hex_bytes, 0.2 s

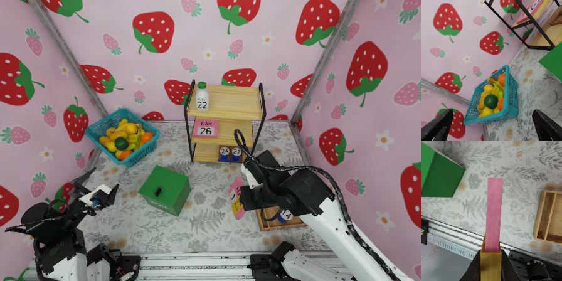R 106 555 212, -31 92 25, 94 26 21, 17. L -367 552 283, 32 8 94, 57 78 -26, 90. Camera 791, 0 77 63, 100 0 0

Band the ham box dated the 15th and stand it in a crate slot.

7668AE8AE65081B7A1FFF7F97E77F58097E3802019
